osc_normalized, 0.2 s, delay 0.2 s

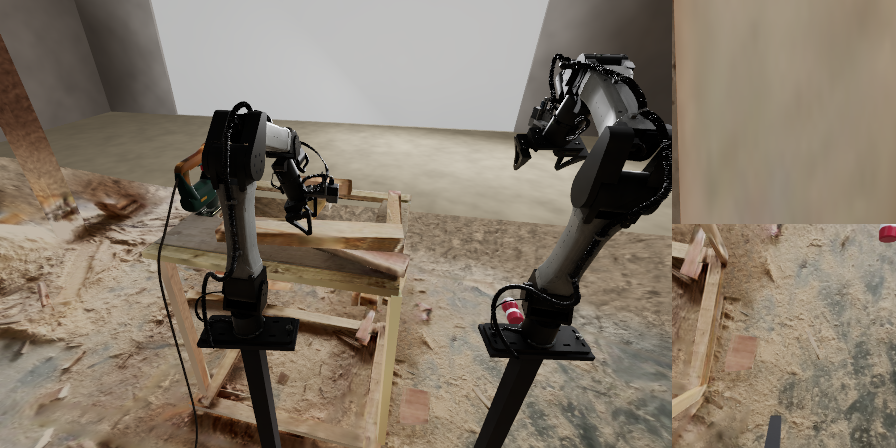R 272 -356 1004, 45 -1 -89, 0 -100 1, 94. L 302 201 816, 0 -37 -93, -100 6 -2, 93. Camera -511 97 1292, 86 4 -51, 4 -100 0

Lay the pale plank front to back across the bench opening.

[0.000, 0.000, 0.000, 0.000, 0.000, 0.000, -1.00, -0.017, 0.001, -0.035, -0.001, 0.002, 0.005, -1.00]
